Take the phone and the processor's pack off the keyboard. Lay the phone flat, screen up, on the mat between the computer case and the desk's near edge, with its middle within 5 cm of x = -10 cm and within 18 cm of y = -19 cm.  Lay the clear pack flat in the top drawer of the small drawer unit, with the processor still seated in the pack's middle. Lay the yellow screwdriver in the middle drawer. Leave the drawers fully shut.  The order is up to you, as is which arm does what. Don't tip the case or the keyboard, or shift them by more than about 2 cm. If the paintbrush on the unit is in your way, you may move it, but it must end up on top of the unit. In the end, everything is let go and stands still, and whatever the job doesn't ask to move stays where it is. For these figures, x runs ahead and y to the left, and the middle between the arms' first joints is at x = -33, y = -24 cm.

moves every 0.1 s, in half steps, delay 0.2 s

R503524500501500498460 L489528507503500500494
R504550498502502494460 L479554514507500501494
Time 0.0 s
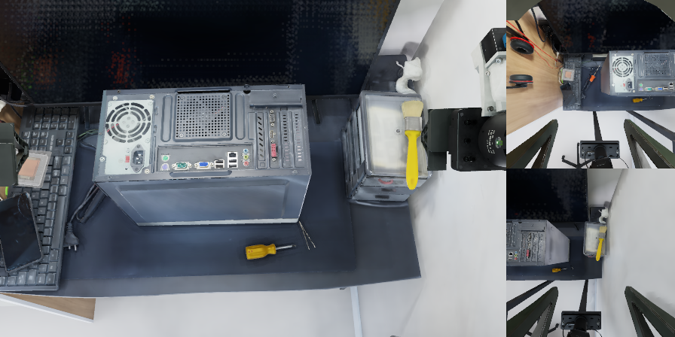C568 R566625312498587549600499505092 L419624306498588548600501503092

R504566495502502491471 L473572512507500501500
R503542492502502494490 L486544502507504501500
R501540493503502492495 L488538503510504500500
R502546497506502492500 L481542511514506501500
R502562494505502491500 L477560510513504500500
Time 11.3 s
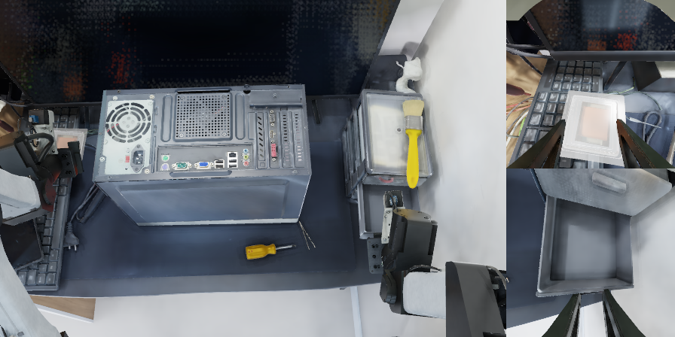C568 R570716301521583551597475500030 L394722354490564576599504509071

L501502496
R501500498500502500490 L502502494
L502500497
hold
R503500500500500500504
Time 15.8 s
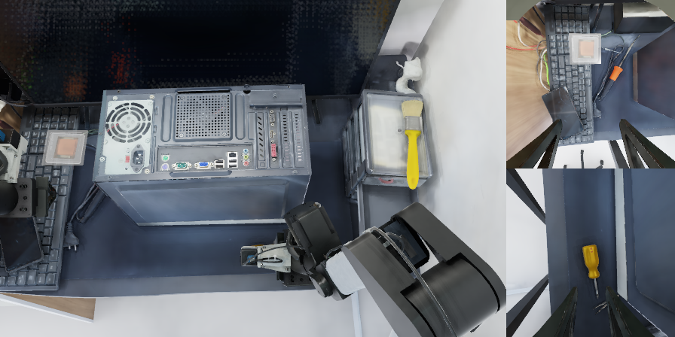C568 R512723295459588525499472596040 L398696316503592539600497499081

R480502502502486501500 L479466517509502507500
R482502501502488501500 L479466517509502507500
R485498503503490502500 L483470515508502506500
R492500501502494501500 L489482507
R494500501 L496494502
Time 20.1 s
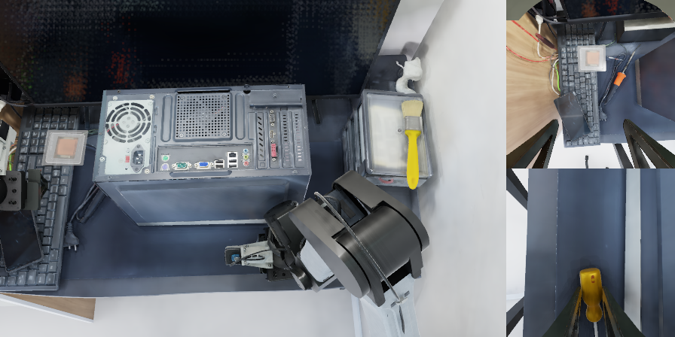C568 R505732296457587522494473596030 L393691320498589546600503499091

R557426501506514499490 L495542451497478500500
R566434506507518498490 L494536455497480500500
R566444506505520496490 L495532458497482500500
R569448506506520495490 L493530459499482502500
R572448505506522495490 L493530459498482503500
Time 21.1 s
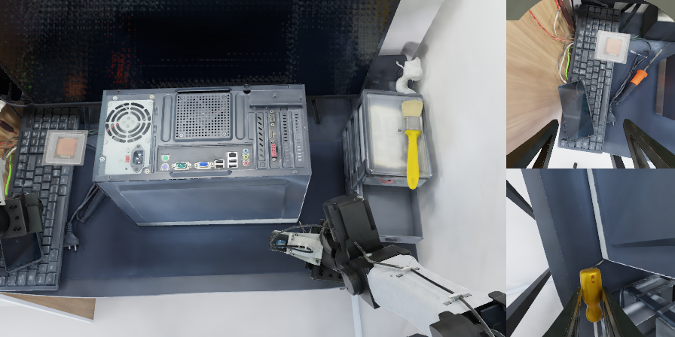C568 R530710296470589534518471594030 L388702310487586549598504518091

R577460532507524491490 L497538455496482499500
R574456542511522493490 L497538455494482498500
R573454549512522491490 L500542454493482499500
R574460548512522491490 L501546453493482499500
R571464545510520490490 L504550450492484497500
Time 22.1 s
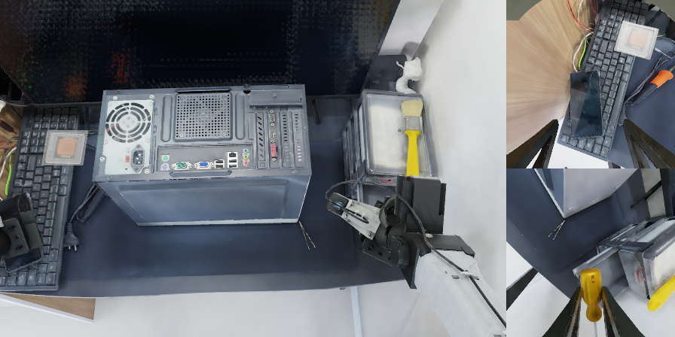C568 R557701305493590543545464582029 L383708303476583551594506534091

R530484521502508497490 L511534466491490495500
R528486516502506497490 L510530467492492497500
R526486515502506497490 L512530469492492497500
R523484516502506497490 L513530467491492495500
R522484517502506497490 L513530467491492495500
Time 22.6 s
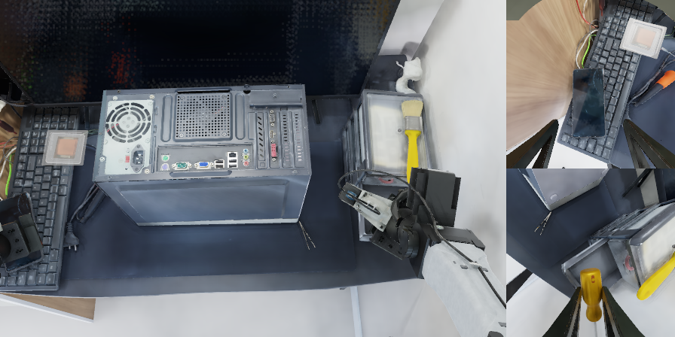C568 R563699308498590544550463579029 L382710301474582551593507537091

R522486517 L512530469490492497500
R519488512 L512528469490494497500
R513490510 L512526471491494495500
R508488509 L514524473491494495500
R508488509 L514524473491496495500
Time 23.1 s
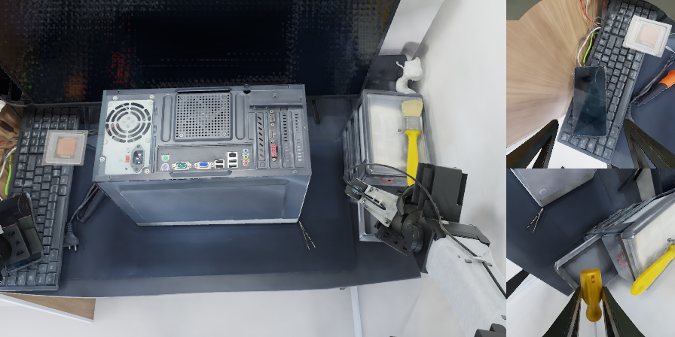C568 R565699309500590544551462577029 L382711300473583550592507538091

R508488509 L514524473492496497500
R508488509 L512518479492496497500
R505490506 L505510486
R502494504 L501504496
L502502497
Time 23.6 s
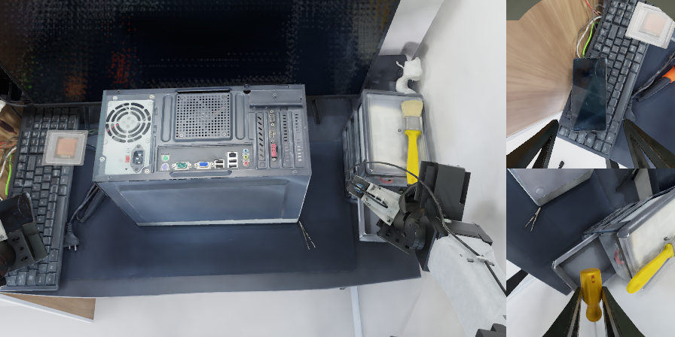C568 R566698310501590544551462577029 L383714297474584547591507540091

L504502498
hold
hold
hold
R497518508 L498510506
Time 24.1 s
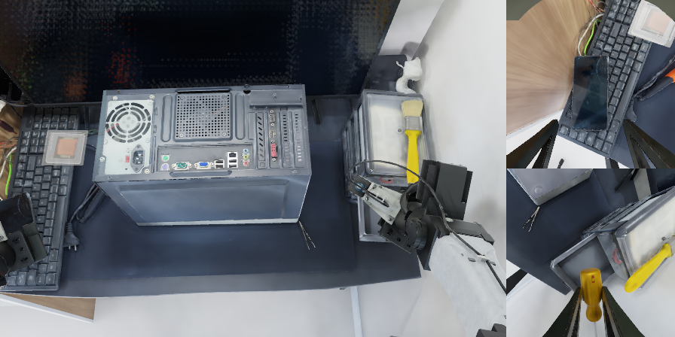C568 R566698310501590544551461577029 L384714297473585546591507541091

R495538514497502500490 L495522514503504500500
R492556514 L490530520504504498500
R491566508493504499490 L487528523505506496500
R489564507493504499490 L482520529507506498500
R490564497490504500490 L476510537510506500500
R493548489490504500490 L476500537510506503500
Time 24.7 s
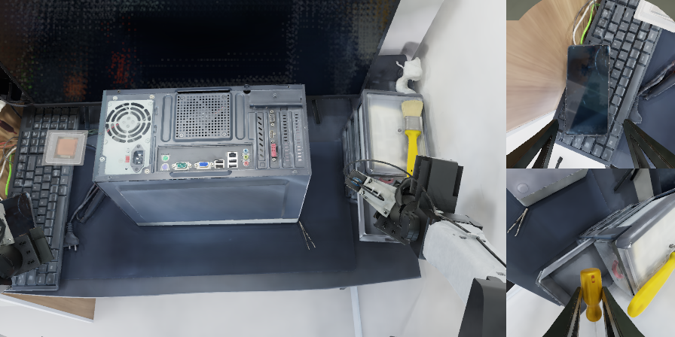C568 R566704316501589546550460577029 L384721296476587544591505540091

R495538494493504499490 L476502534510506503500
R496534502497504498490 L476504534510506503500
R494528501497504498490 L477502533510506503500
R494524501496504499490 L479498530508506503500
R496520505 L479494530509506505500
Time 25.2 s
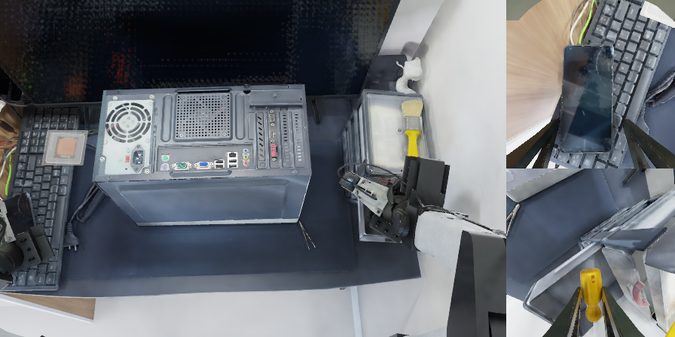C568 R565712317500590543551463578029 L383725299478586546592502540091

R498520509 L479494530509504505500
R497520510 L481494528509504505500
R497520510 L482496526508504503500
R495520509 L482494529508504503500
R495516506 L482494529508504503500
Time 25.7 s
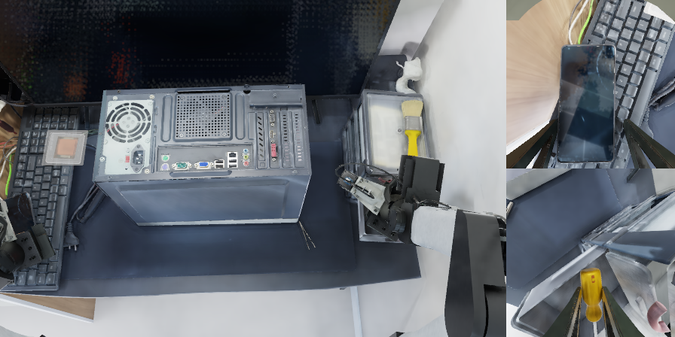C568 R565715319500591542551463578029 L382727300478586546592502539091

R496512502 L484490528509504505500
R497508500 L485490526508506503500
R497508500 L487490523508506503500
R497508500 L487490523508504503500
R497506500 L488490521508504503500
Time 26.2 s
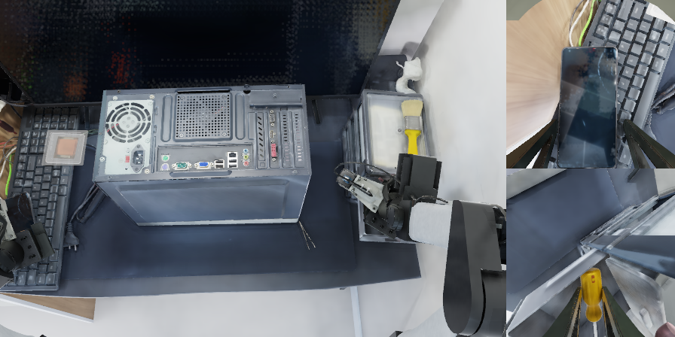C568 R565716320500591542551464578029 L381727301478586546592502539091

R498506496 L488492519505504504500
R500504497 L493494512
R500504497 L497496508
R499504494 L502500501
R498502496
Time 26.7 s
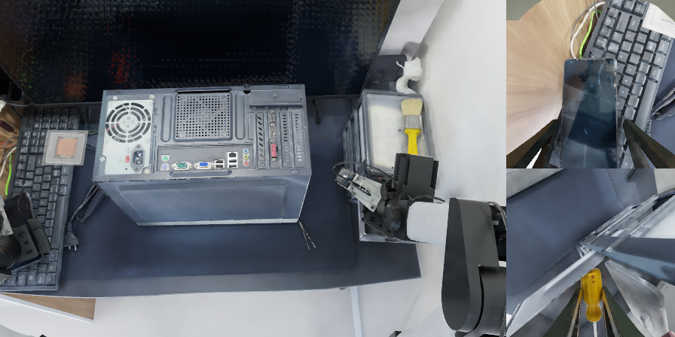C568 R565717321501591542552463577029 L380726304478584549592502538091

R498502496
R498502496
R501502496
R501502496
R501502496
R500502497
R500502497
R500502497
R500502497
R500502497
R500502497
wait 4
R500502497498500499514 L498500499500500500472
R500500497498500499507 L498500499500500500472
L500500500500500500485
L500500500500500500489
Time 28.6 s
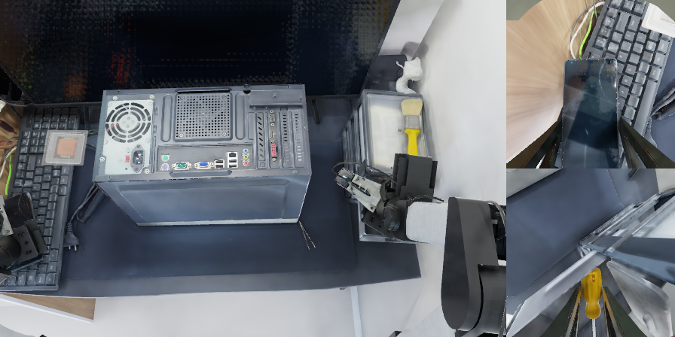C568 R565717320502591542552463577038 L380726304478584549593503538074

L500500500500500500489
L500500500500500500489
hold
R501488488
R500476480
R503460477 L502482497
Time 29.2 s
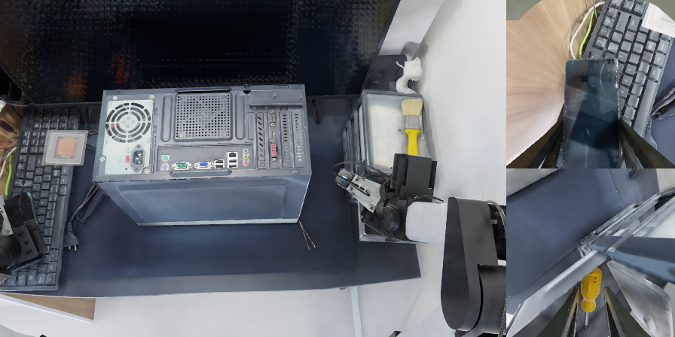C568 R565718319502591541552464578036 L380726304478584549593503538074

R503448482508500499500 L506464492
R506444489508502499500 L517454488500516500490
R508446493507502501500 L524448488505530504490
R510448497507504501500 L530458491506544505490
R510448497509508502500 L536470490506552505490
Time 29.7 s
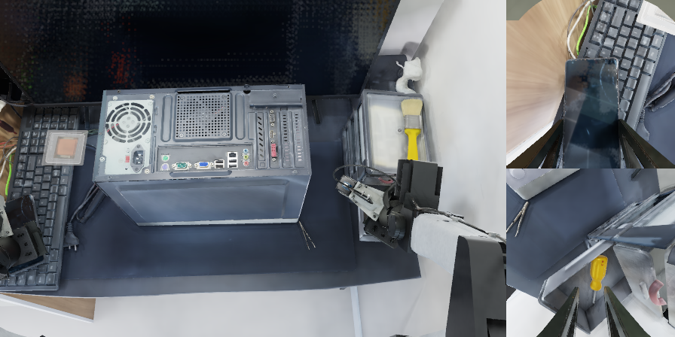C568 R564711314502592539552465578036 L382724302481586547594502535074

R511456496510516503500 L543480490506558502490
R512462491511524506500 L545480492508560503490
R512476481509530507500 L542476495509562505490
R511484476507534508500 L540474498511562506490
R511488476507536508500 L534472501514562505490
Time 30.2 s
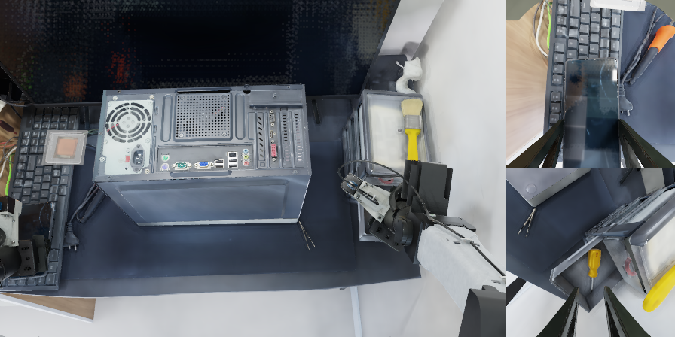C568 R564704311503591542556464574036 L389722297498588548600500505074

R511490476508536509500 L528470506515562507490
R511492476508536509500 L521468512518560509490
R508494476507536511500 L520468513519560508490
R508494476507536511500 L524470511518560506490
R507494475508536509500 L524472511518560506490
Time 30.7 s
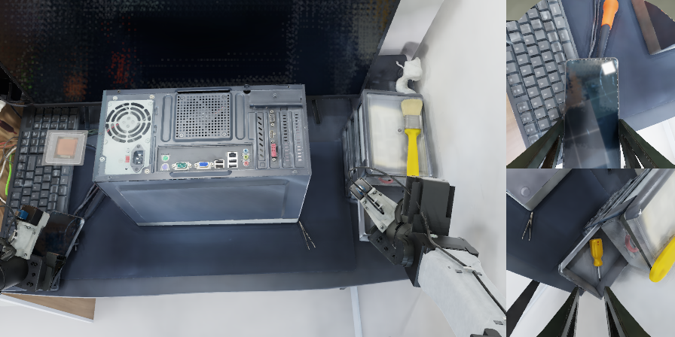C568 R566703305507589544572465560036 L399722293519589542594496465074

R506494476508536509500 L525474510518560506490
R506496479508536509500 L529478508516560505490
R506498479507536508500 L534482506516560502490
R507500478507536508500 L539484505514560501490
R508502481508536509500 L545488504513560500490
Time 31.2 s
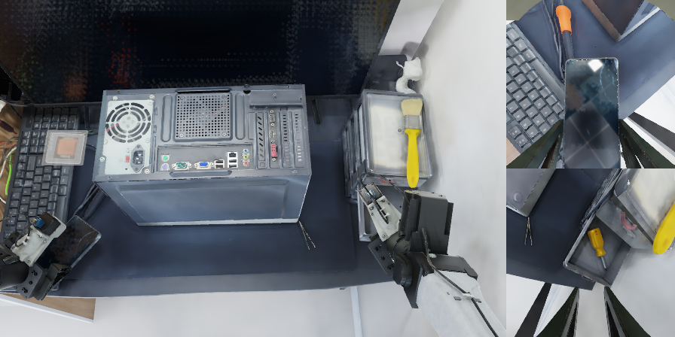C568 R566703300511589545583467545036 L404720291531588535578498437074

R509504482508536509500 L548490504511558499490
R508510483508536509500 L550494504508558499490
R509512489508534509500 L554498502508556499490
R511518493509534507500 L568504504506556499490
R510522497509534507500 L579508503504554498490
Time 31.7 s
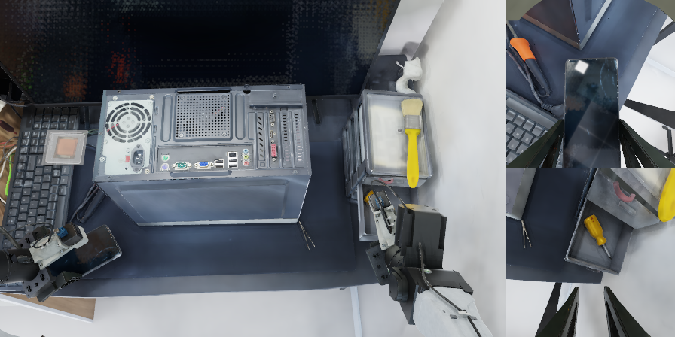C568 R567705295516588544592470527036 L413720290543587523549499413074

R508518496505526506500 L559506503504536498490
R508522496504524505500 L561510507502524497490
R510520503506522505500 L567514509502516497490
R510524500504522505500 L580518501498514493490
R507518498502518504500 L564512486490504490490
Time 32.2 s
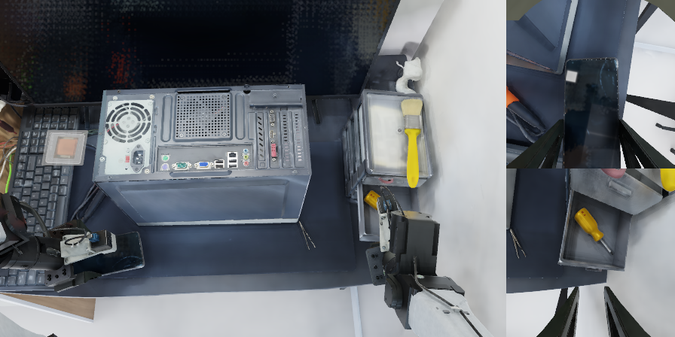C568 R568709295519587545596473512036 L424722293546588512520503402074

R507514501503516502500 L554508486490500490490
R508512503504514501500 L549506492493498489490
R506512502504512501500 L551506494495500491490
R506510499503512502500 L547504488493498489490
R506508499502510501500 L542502485493498489490
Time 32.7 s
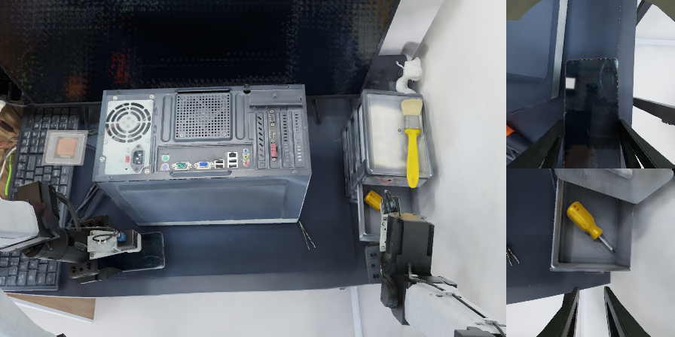C568 R568714295521587544597475503036 L434726295546589508511503401074

R506506502503510500500 L537502485493496489490
R506506505504508501500 L537502485493496489490
R505506504504508501500 L535500487493498489490
R506506502502508501500 L537500485493498489490
R507504501502508501500 L531498486495498491490
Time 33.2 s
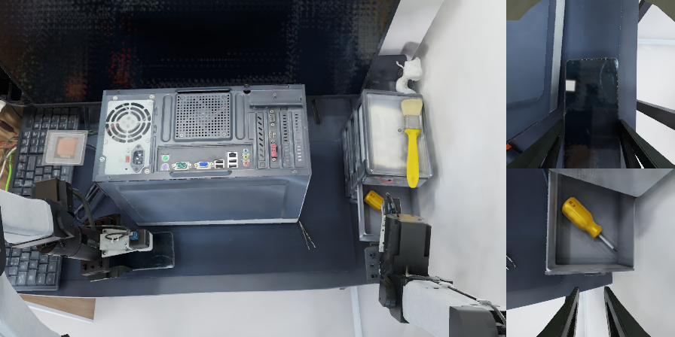C568 R569716295522587544597476500036 L438727296546589506509503400074

R505500504503506500500 L525496487495496491490
R506498505506506499500 L521496486495496491490
R506498505503506500500 L519496485496496489490
R505498504 L517496485496496489490
R505498504 L518496484496496489490
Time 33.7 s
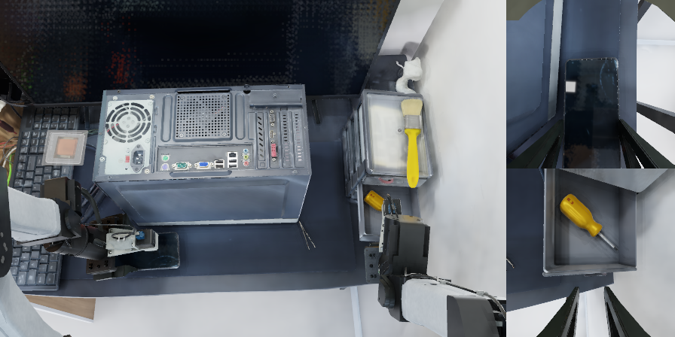C568 R569717294522587543597476498036 L440728296546589506508502400074

R505496504 L515496487496496492490
R502498504 L511496493496498495490
R502498504 L506496499
R502498504 L500498503
R502498504 L500498503
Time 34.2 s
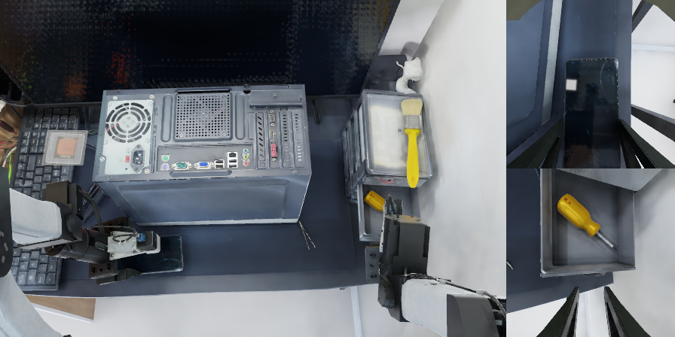C568 R569717294523587543597476496036 L442727294549587505510500401074

R499498504
R499498504
R499498504
R499498504
R500498503
R500498503
R500498503
R499498504
R500498503
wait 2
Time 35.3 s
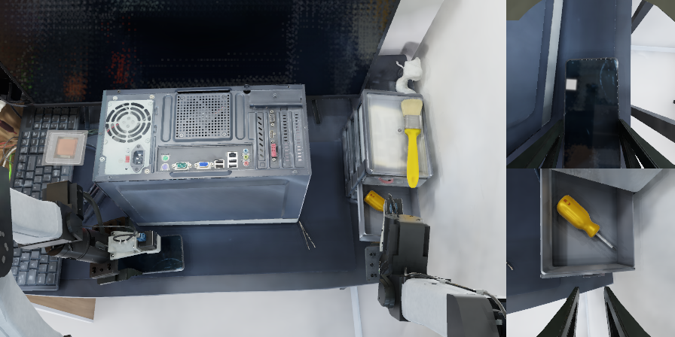C568 R569716295523587543597476496036 L443727294550587505510500401074

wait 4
R502500520508496499507 L498504503
R503500538516494499507 L498508503
R504504551521490499500 L498514503
R501508551520486500500 L497518500
R499510557526484500500 L500522497
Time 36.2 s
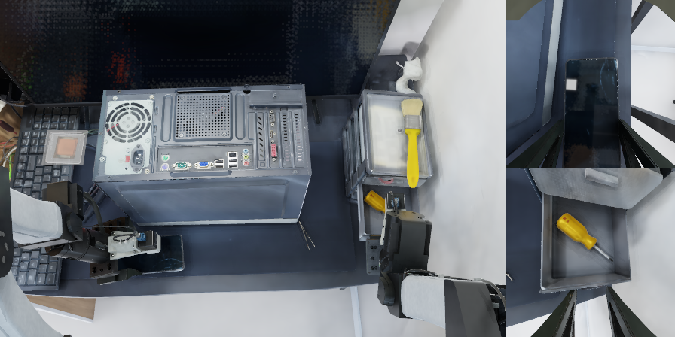C568 R570715300524583551597476494042 L443727295549587505510500401074

R497512563531482499500 L499522494
R495514562531482499500 L499522494
R492520549526482500500 L499522494
R492516539520484500500 L499520494
R491514531510486500500 L499518494
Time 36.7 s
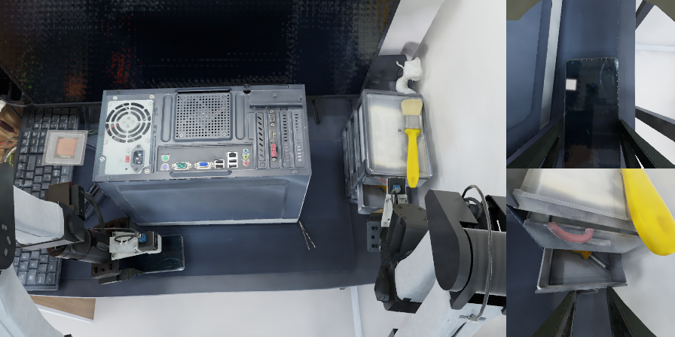C568 R572715316522565572597475493042 L442730295549587505510501401074

R492510527506490499500 L498518496
R492502527506492499500 L498518496
R492502519504492501500 L500516497
R493502515503492500500 L500514497
R492504514502492501500 L498514499
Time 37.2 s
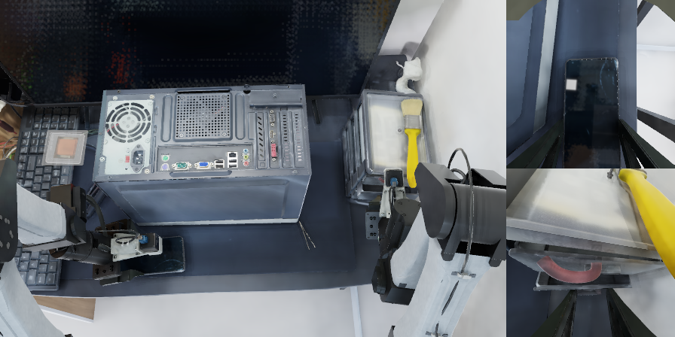C568 R572717323519559579597476494042 L443731294549587505510500401074

R493502515500494500500 L500516497
R493504515 L500516497
R495504514 L498516499
R494500511 L498514499
R494498505 L498512499
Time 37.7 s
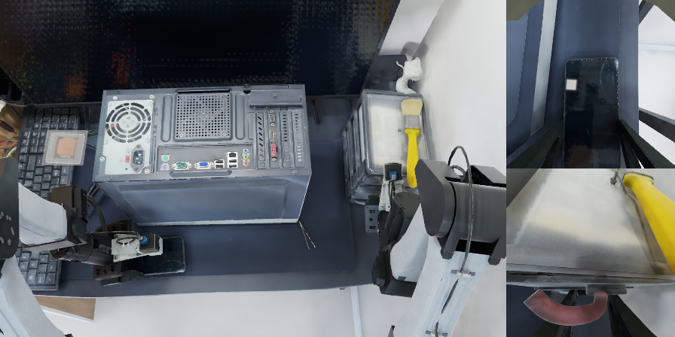C568 R572717327518558579597476495042 L443732294549587505510500401074

R495496504 L498510499
R495496504 L498510499
R495496504 L498508499
R495496504 L498506499
R496496505
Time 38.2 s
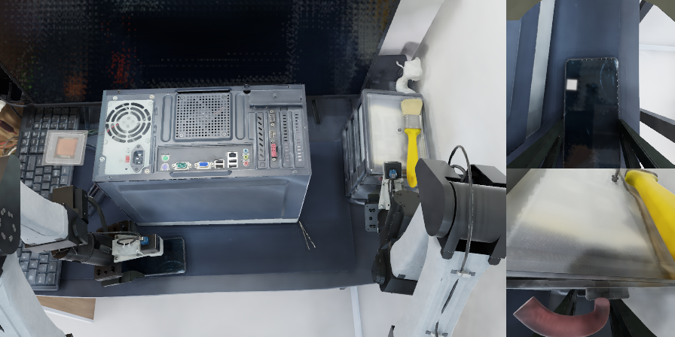C568 R572718327518559579597476495042 L443734294550587504510499401074

R495496504
R495496504
R498496503
R498496503
R499496502
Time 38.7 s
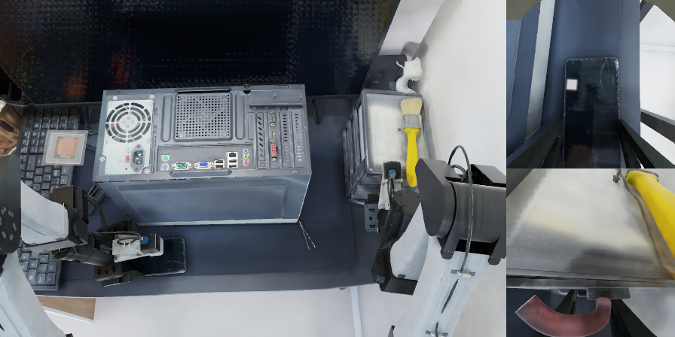C568 R571718327518559579597476496042 L443734294550587505510499401074

R499496502
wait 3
R500494497 L498502499499500502514
R500490490 L498502499499500502508
R499488484 L491480495502498501500
R500490477499500502500 L482458497
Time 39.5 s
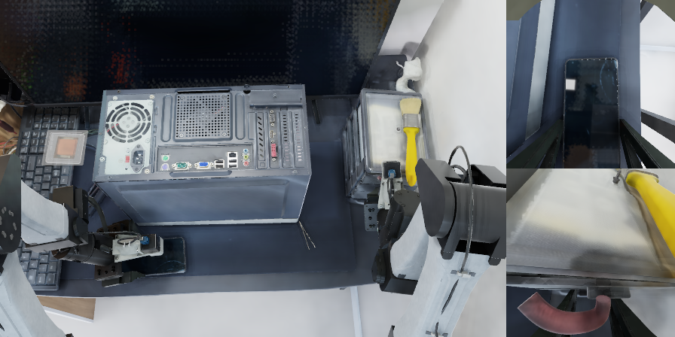C568 R571717328517558579597476497042 L443734294550587504510499401080

R499496472 L462442501514488508500
R500498467 L438436508528478516500
R502496471499502502500 L427442499531472519500
R503488477502502501500 L426450494530470521500
R504488478502500501500 L428454492527468521500
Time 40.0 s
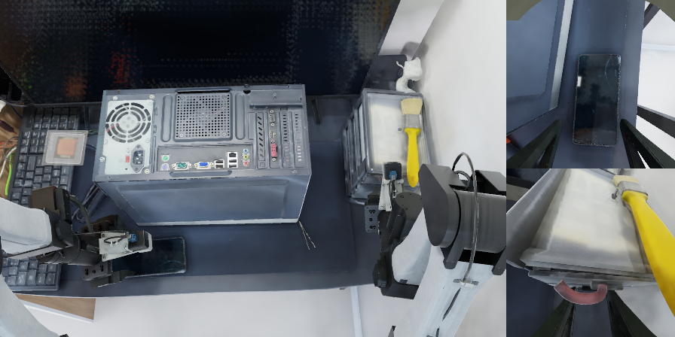C568 R570714326515556581597477498042 L435725296544588519520511403082

R504486478503500502500 L431454492527468521500
R506486479504500501500 L431458497528468519500
R504490478503500500500 L433462501526466518500
R505492481 L437470509525466517500
R505496484500502500500 L441474517523464516500
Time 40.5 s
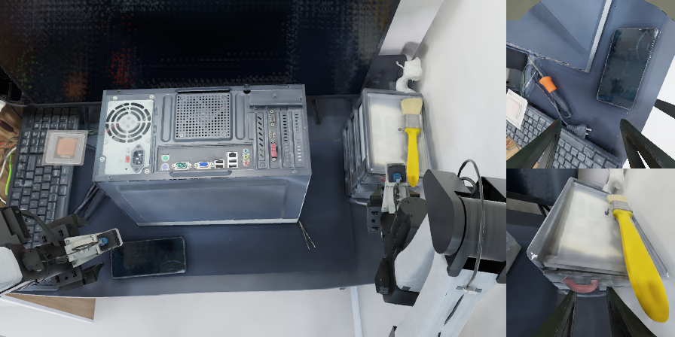C568 R570709326514552585597478498042 L421716298526585545535535413082

R507496488 L444482527525462514500
R507500488500502500500 L446486534524460511500
R507500488 L449498536519458508500
R504500488500502500500 L454510533515458504500
R505504486 L472516514506468499500
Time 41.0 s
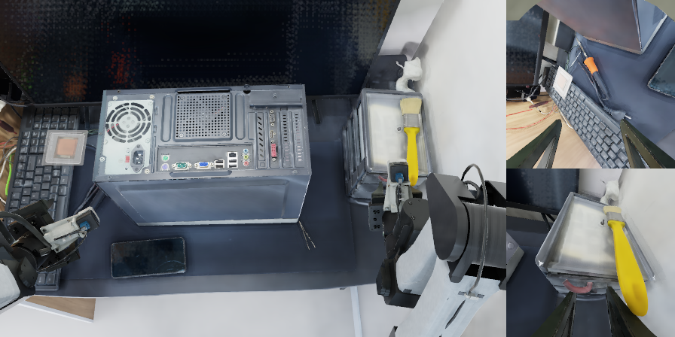C568 R570706327513548587597477498042 L406708310502571570543563435082

R504506488 L478520521506470499500
R506510489494502501500 L473514545514468505500
R506510489494502501500 L474516546512470504500
R506508492 L478522554509472502500
R506508495 L485522559508474503500
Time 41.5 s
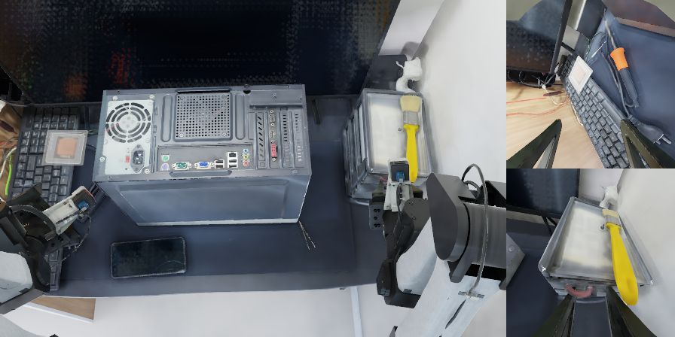C568 R570705327513546588597478498042 L401710319486561578549573451082

R507508498 L492522559508478503500
R507508498 L489514537506480502500
R507508498 L488512529504482501500
R507508498 L492510527504484501500
R507508498 L497510530504488501500
